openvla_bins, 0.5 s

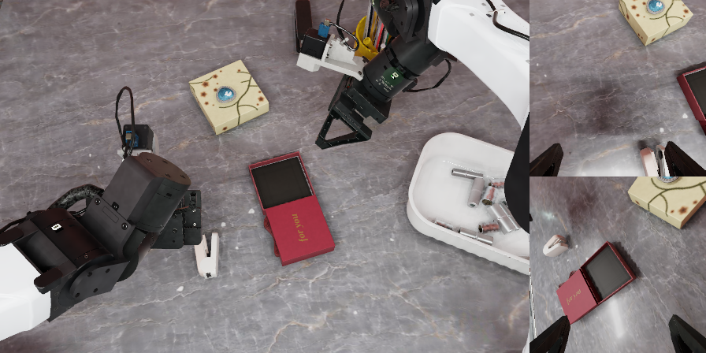R 96 -77 716, -59 52 62, 29 -58 76, 93. L -146 37 666, 3 -21 98, 100 0 -3, 93. Camera 710, -2 -45 -90

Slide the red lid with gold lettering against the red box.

done
